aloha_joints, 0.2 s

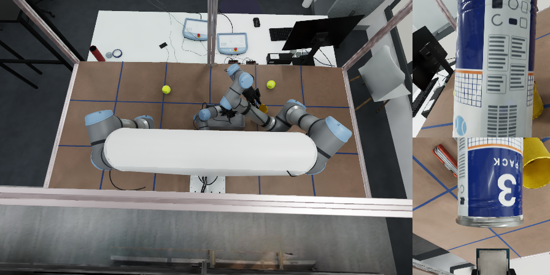R joints 48 -34 102 -175 107 -27, 425 -323 357, -37 -63 -69, 86 -51 0, 37. L joints -24 -148 -59 -169 -86 16, 498 -211 186, 43 -80 -42, -83 -16 -53, 72. Camera -176 5 1581, 29 1 -96, 2 -100 0
[-0.410, -2.587, -1.030, -2.953, -1.505, 0.287, 0.82, 0.842, -0.589, 1.788, -3.052, 1.870, -0.479, 0.42]

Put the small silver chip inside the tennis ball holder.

[-0.410, -2.587, -1.030, -2.953, -1.505, 0.287, 0.37, 0.822, -0.589, 1.750, -3.007, 1.877, -0.450, 0.00]
